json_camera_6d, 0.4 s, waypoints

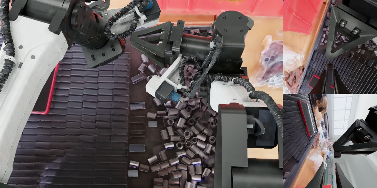R -9 -105 703, -98 -17 12, -6 -35 -94, 23. L -51 -97 680, 31 6 95, 36 92 -17, 15. Camera 787, -5 -30 -95
{"right": {"position": [-0.009, -0.105, 0.703], "rotation": [-0.206, 0.921, -0.331, -0.055, -0.348, -0.936], "gripper": 0.023}, "left": {"position": [-0.051, -0.097, 0.680], "rotation": [0.880, -0.397, -0.259, 0.362, 0.916, -0.174], "gripper": 0.015}}

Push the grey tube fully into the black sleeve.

{"right": {"position": [-0.018, -0.101, 0.699], "rotation": [-0.185, 0.927, -0.326, -0.056, -0.341, -0.938], "gripper": 0.024}, "left": {"position": [-0.050, -0.099, 0.682], "rotation": [0.880, -0.401, -0.255, 0.366, 0.914, -0.175], "gripper": 0.000}}
